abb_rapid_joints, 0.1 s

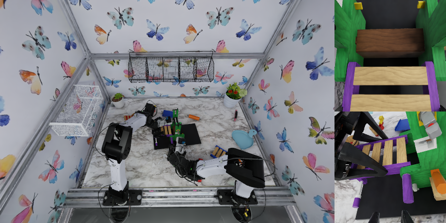R joints 69 103 42 30 46 48, 255 39 91, 88 31 -36, 16 -91 -39, 23. L joints -18 114 79 -37 35 59, 379 87 68, 8 -61 -79, -99 -13 0, 83. Camera -117 68 881, 63 0 -78, -1 -100 0
T_ROB_R: MoveAbsJ [69.5,103.1,42.0,30.0,45.9,47.6], vmax, fine, tool0;
T_ROB_R: g_MoveTo 22.9;
T_ROB_L: MoveAbsJ [-18.0,113.7,79.2,-36.7,34.7,58.8], vmax, fine, tool0;
T_ROB_L: g_MoveTo 82.9;

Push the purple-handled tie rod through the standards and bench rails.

T_ROB_R: MoveAbsJ [71.1,100.0,39.6,23.4,49.7,50.3], vmax, fine, tool0;
T_ROB_R: g_MoveTo 21.3;
T_ROB_L: g_MoveTo 42.2;
